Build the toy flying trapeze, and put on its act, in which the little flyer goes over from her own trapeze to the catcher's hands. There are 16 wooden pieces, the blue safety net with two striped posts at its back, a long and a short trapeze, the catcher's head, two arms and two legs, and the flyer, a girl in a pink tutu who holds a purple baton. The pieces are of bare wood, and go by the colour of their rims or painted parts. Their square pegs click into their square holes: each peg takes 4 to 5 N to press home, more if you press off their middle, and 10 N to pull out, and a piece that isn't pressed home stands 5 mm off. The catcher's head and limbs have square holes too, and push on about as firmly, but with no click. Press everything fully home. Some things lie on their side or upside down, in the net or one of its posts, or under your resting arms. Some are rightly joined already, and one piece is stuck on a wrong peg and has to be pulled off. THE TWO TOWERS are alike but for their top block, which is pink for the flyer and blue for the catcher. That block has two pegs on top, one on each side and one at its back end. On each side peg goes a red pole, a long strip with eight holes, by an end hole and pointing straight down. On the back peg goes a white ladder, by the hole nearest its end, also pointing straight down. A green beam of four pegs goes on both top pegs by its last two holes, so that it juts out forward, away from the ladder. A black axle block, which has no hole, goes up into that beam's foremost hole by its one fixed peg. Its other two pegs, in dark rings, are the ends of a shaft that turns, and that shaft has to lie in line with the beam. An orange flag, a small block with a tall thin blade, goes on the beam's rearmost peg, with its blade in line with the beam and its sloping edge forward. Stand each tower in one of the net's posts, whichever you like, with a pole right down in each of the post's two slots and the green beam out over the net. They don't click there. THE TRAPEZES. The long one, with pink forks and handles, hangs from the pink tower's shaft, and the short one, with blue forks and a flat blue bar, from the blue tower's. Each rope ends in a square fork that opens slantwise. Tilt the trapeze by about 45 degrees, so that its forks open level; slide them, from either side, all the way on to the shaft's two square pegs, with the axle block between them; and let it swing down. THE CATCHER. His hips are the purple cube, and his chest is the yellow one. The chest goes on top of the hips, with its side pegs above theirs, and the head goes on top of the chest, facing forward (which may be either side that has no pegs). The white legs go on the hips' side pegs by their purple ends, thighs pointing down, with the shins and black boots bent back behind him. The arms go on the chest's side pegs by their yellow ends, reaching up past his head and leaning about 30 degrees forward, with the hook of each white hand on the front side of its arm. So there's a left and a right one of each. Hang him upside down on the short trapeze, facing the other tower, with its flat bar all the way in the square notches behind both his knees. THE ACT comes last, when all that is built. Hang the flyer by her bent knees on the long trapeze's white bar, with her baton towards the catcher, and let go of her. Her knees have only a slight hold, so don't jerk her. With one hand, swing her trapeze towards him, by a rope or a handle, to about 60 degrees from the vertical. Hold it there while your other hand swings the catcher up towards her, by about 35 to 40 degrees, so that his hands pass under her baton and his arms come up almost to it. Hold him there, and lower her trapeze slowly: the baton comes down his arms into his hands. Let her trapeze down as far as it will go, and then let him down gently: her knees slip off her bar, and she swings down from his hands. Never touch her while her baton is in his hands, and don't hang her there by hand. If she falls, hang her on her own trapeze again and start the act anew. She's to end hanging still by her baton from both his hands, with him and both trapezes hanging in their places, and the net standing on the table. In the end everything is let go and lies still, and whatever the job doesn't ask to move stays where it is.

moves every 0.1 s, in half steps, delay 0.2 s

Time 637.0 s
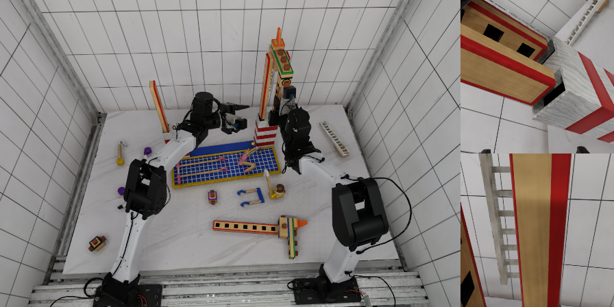C557 R540665413486502599599499514015 L517686412589523539504581442052

R499504503
R501502502
hold
hold
hold
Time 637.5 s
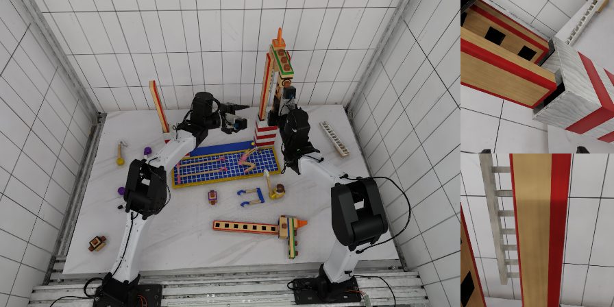C557 R540665413487502599599501513015 L517686412589523539504581442052

hold
hold
hold
hold
hold
hold
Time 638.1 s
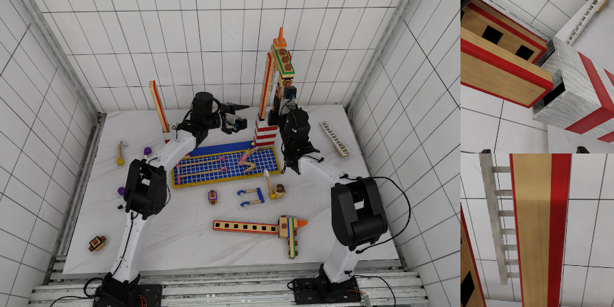C557 R541665413487501599599502513015 L517686412589523539504581442052

R499506503
R501508502499498498490
R500512500
R500514500
R501512502501498497490
R501510502
R501532502494498494490
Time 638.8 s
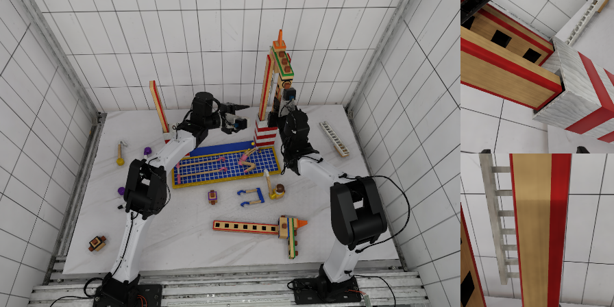C557 R540667413487502599599501513015 L517686412589523539504581442052

R501556502489498493490
R501582502482498490490
R500602500475496490490
R498606501475496490490
R498612501472496489490
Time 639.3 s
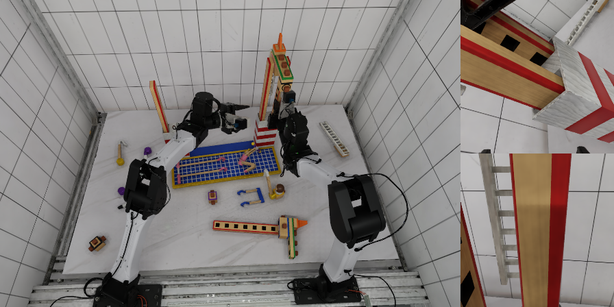C557 R541669413488499599599501512015 L517686412589523539504581442052

R498618504469496488490
R498624504467498488490
R499632505465498489490
R499638505465498489490
R499646505462498488490
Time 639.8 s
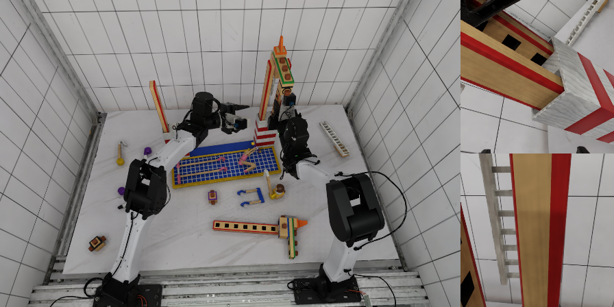C557 R541669412487495599599501513015 L517686412589523539504581442052

R499644505459498487490
R499650505457498487490
R499652505454498486490
R499650505454498486490
R499650505454498486490
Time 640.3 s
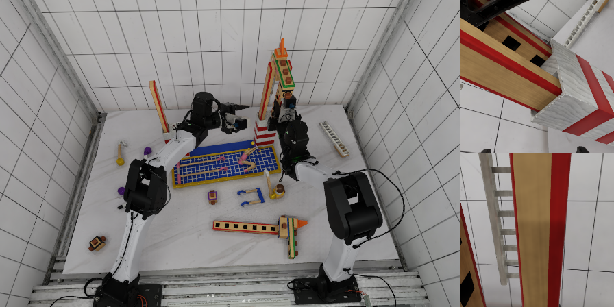C557 R541669412487491599599501513015 L517686412589523539504581442052

R498650508451498485490
R498650508451498485490
R498650508451498485490
R498650508451498485490
R498650508451498485490
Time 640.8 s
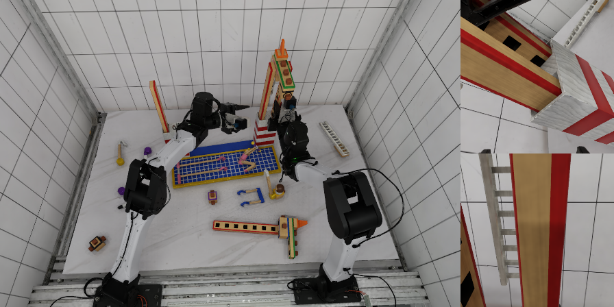C557 R541669412487490599599501513015 L517686412589523539504581442052

R498650508451498485490
R498650508451498485490
R498650508451498485490
R498650508451498485490
R498650508451498485490
R500500500500500500490
hold
R500504500
R498506501
R498504501
R500502500
R500500500
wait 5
R501482497505500501490
R502464496512500504490
R503446493518500506490
R504430491521500508490
R505412485528500511490
R506396482533500512490
R506388482533500512490
R506380482533500512490
R505372481533500512490
R505364481533500512490
R505356481533500512490
R505356481533500512490
R506358480535500511490
R505372478530500510490
R503430486515500505490
R501474495502500499490
R499496498496500498490
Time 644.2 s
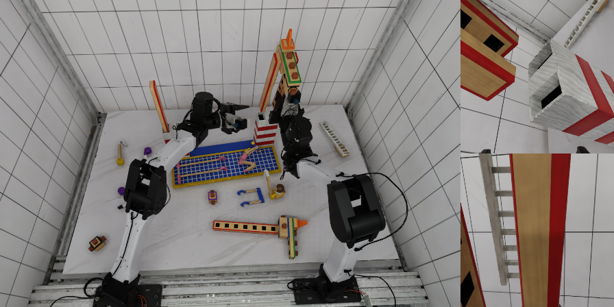C557 R541657411488480597599504513015 L517686412589523539504581442052

R499496498
R500504500493500497490
R498508501492500495490
R498512501491500496490
R498512501492500495490
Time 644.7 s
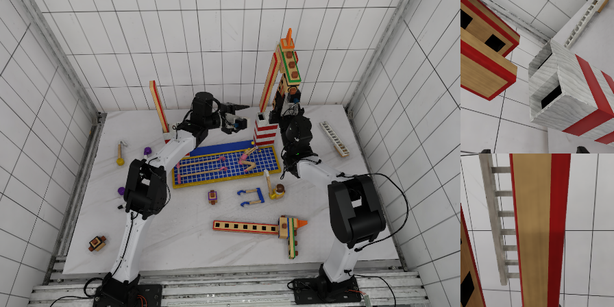C557 R541659412488484598599503513015 L517686412589523539504581442052

R498514501492500495490
R498514501493500497490
R499516503492500495490
R499518503492500495490
R498514501493500497490
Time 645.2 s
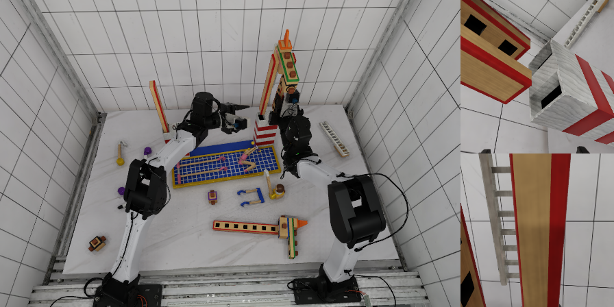C557 R541661412488487598599502513015 L517686412589523539504581442052

R498512501
R500508500
R500508500
R500508500
R500506500
R500508500
R500508500
R500506500
R500506500
R500508500
R500506500
R500506500
R499508503495500496490
R498510504491500496490
R497512507488500496490
R496510509487498494490
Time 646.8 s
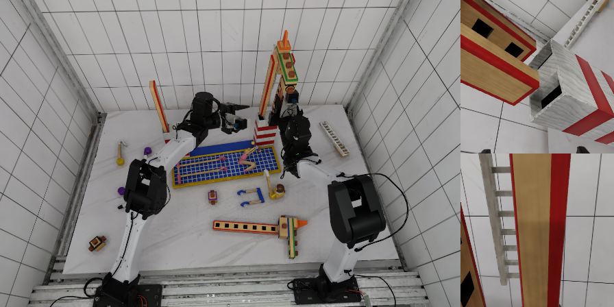C557 R541664412487491599599502513015 L517686412589523539504581442052

R496500509487498494490
R496490509490498495490
R496488509491498496490
R498488508491498496490
R499486505493498497490
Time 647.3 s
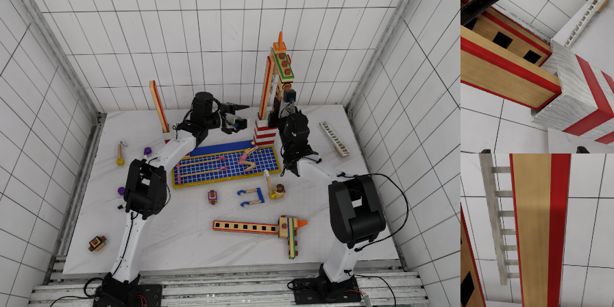C557 R541667413487500599599501513015 L517686412589523539504581442052

R499486503
R498484501
R498484501
R498484501
R501484502
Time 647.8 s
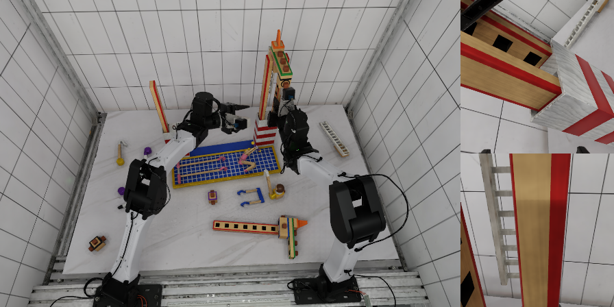C557 R540667414487502599599500513015 L517686412589523539504581442052

R501484502
R500484500
R497484499
R497484499
R500484500
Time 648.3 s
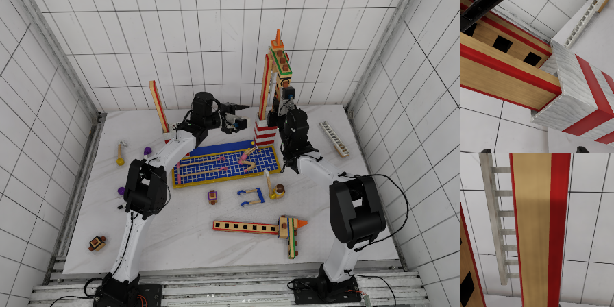C557 R540667414486504599599500514015 L517686412589523539504581442052

R500484500
R500484500
R499474498504498500490
R499464498506496499490
R499464498506496499490
R499466498506498499490
R499472498
R501478497504500500490
R502482499
R502484499
R504484500
R504484500
R504484500
R502484499
R502484499
R502484499
R504484500
R503484498
R502484499
R499484498
R502484499
R502484499
R502484499
R499484498
R500468496508500502490
R502454492511500503490
R503454493511500503490
R503456493511500503490
R503462493508500502490
R502468496508500502490
R502474496505500501490
R501478497
R502484499503500501490
R502484499
R502484499
R499484498
R499484498
R499484498
R502484499
R502484499
R502484499
R502484499
R502484499
R502486499
R499486498
R499486498
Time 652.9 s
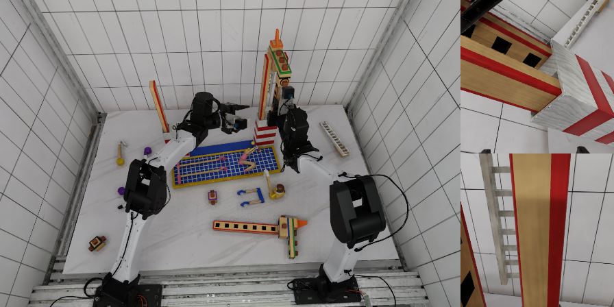C557 R540667414486504599599500514015 L517686412589523539504581442052

R501486497
R502486499
R502484499505500501490
R502482499505498501490
R502480499508498502490
R501480497508498502490
R501480497508498502490
R501480497508498502490
R501480497508498502490
R501480497508498502490
R501480497508500502490
R501480497508500502490
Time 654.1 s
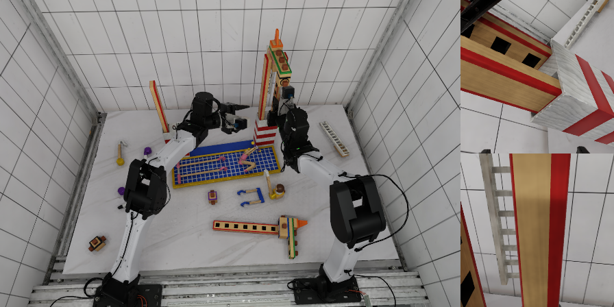C557 R540667414485503599599500515015 L517686412589523539504581442052

R503482498508500502490
R503482498508500502490
R503482498508500502490
R502484496505500501490
R501484497505500501490
R503484498505500501490
R501484497505500501490
R503484498505500501490
R503484498505500501490
R502484499505500501490
R503484498505500501490
R503484498505500501490
R501484497505500501490
R504476495509500504490
R506468494514498503490
R506468494514498503490
R506470494511500503490
R504484495505500501490
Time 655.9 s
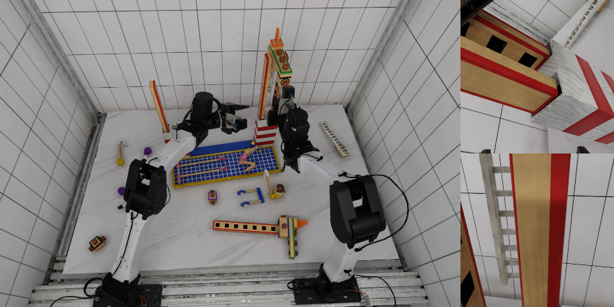C557 R540665414484501599599500516015 L517686412589523539504581442052

R502492496
R501498497500500500490
R501498497
R501496497
R501496497
R501496497
R501496497
R503496498
R503496498
R501496497
R501496497
R501496497
R502496496
R501496497
R501496497
R503492493503502501490
R507488489
R507490489
R505490490
R501500495
R499510503
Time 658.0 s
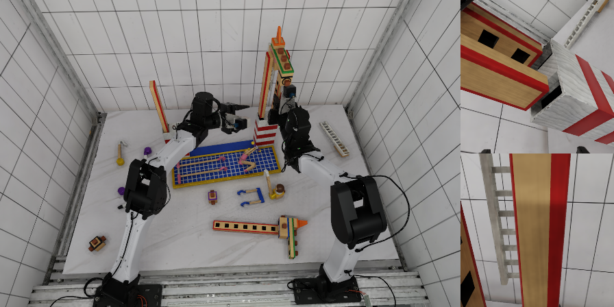C557 R540663414484499599599500516015 L517686412589523539504581442052

R501512502
R501512502
R501512502
R501510502
R502512503
R502510503
R502512503
R502510503
R502512503
R501512502
R501512502
R502510503
R502510503
R502516503497500499490
R502518503
R502524503
R499530503495500499490
R499534503
R499538503495502499490
R500568504488502496490
R500596504480502494490
R503622505474502492490
R502638503470502490490
R504626502473502491490
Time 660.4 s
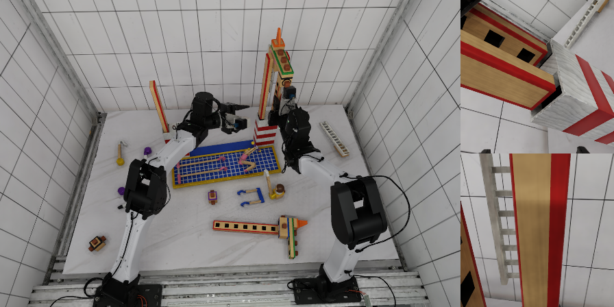C557 R540668414485502599599500515015 L517686412589523539504581442052

R503628501473500491490
R503632501471500492490
R500634500470500493490
R499624498473500493490
R501608497477500493490
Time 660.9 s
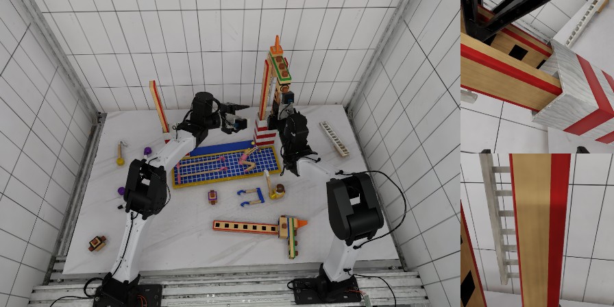C557 R540674414485504599599499515015 L517686412589523539504581442052

R501614497477500493490
R501618497477500493490
R501612497474500492490
R501604497474500492490
R500578500481500495490
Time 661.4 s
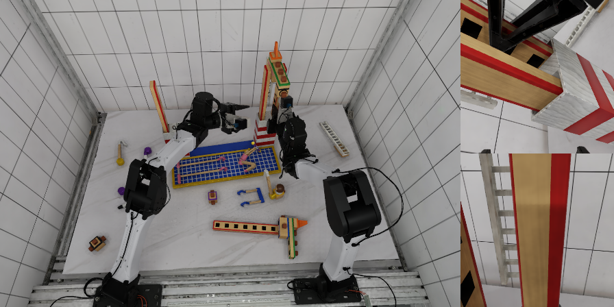C557 R540677414485503599599500515015 L517686412589523539504581442052

R500556500489500497490
R501534502496500500490
R501514502503500501490
R499514503
R498514501
R498514501
R501514502
R501516502
R499516503
R498516501
R498514501
R499514503
R501516502
R501514502
R499514503
R498514501
R498516501501500502514
R501514502501500502505
R501516502
R499532503495500499500
R499544503489500497500
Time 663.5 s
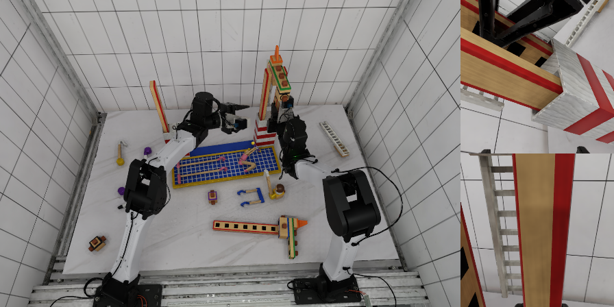C557 R540673414485496599599500515021 L517686412589523539504581442052

R499550503486500497500
R499552503486500497500
R499552503486500497500
R499552503486500497500
R499552503486500497517
R499552503486500497517
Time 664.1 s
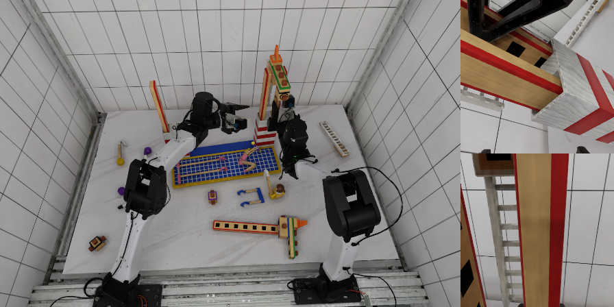C557 R540672414485495599599501515024 L517686412589523539504581442052

R499552503486500497510
R499552503486500497500
R499550503486500497500
R499548503486500497500
R502540492489500497500
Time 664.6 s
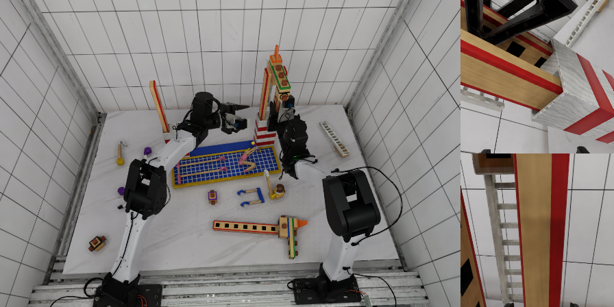C557 R540674414485497599599500515037 L517686412589523539504581442052

R503530482490500499500
R506526471492500498500
R506508464
R507488446
R509470431
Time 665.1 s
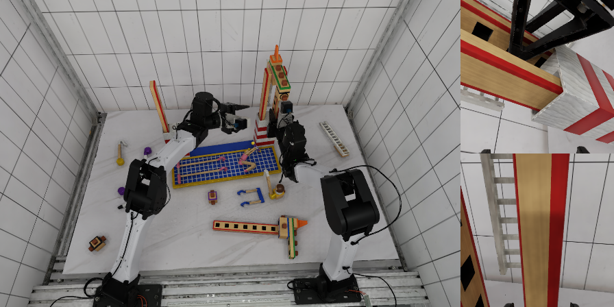C557 R541683411485505599599500515037 L517686412589523539504581442052

R506462438508500502500
R503462451509500504500
R500470474507502503500 L494492490
R500480484 L487482480498500501500
R500482488 L471472459495498503500
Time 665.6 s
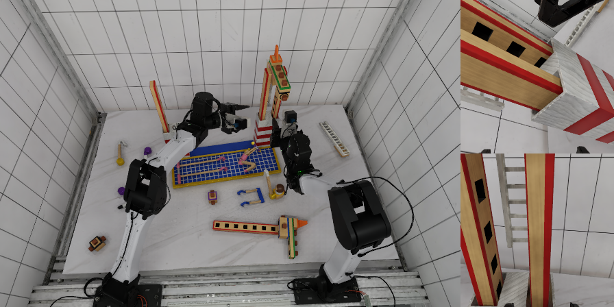C557 R543681402485503599599500515037 L517687411589524538504581441052

R500482488 L456452443495498503500
R498482489 L451442439496496505500
R498482489 L441450442494494506500
R499484491 L432476446490492511500
R499482491 L423504444483490515500
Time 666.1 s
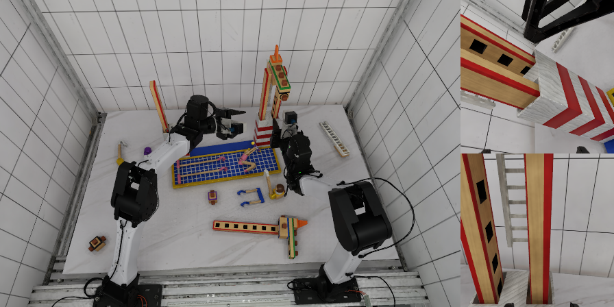C557 R543681402485503599599500515037 L511680399588528538502578437052

R499482491 L442516463487492513500
R499482491 L444520462485490514500
R499482491 L441524457483490515500
R499482491 L426530444480488517500
R499486491 L440516459487490513500
